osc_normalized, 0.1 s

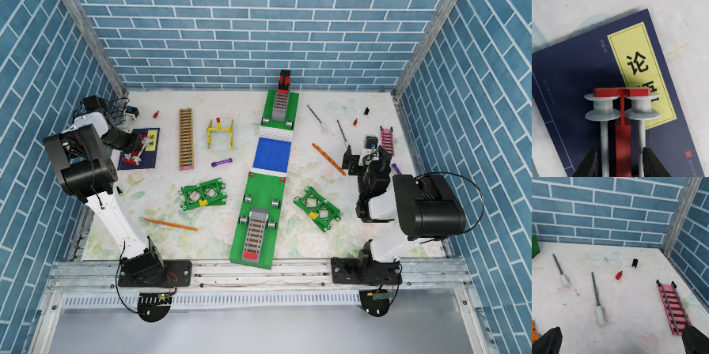R 367 -332 125, 97 -15 -17, -13 -98 13, 92. L 430 447 48, 36 -9 -93, -28 -96 -1, 37. Camera -171 13 890, 49 -3 -87, -1 -100 2

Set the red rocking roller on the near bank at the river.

[0.000, 0.000, 0.000, 0.000, 0.000, 0.000, -1.00, 0.000, -0.001, 0.002, 0.000, 0.000, 0.000, 0.22]
